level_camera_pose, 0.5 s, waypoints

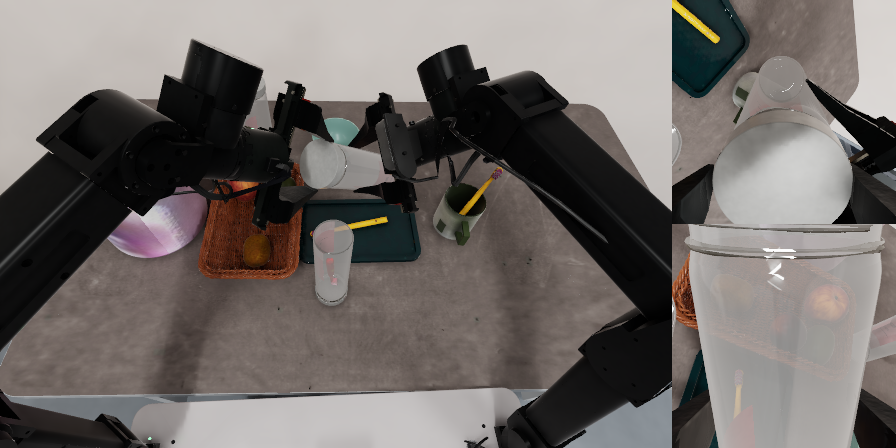R 43 425 364, -71 68 17, -21 -44 88, 63. L -14 363 318, 60 65 47, 29 -73 62, 66. Camera 700, 2 85 53, 100 -2 0
R511606341429568517479456588063 L496591329560565547529427562066

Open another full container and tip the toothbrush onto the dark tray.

R510606341429568517479456587021 L497592330559565548576435496061
